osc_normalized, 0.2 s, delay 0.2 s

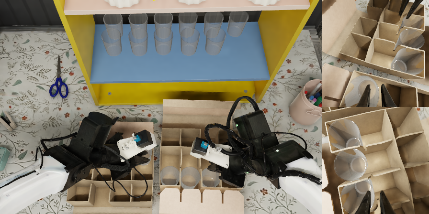R 234 -144 86, 17 49 -86, 96 -29 2, 14. L 261 35 78, 19 -73 -65, -97 -25 0, 15. Camera 2 -8 869, 46 0 -89, -1 -100 0

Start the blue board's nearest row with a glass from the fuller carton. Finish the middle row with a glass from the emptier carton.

[-0.001, 0.000, 0.004, -0.007, 0.000, 0.001, 0.70, 0.002, -0.002, 0.001, 0.000, 0.000, 0.000, 0.69]
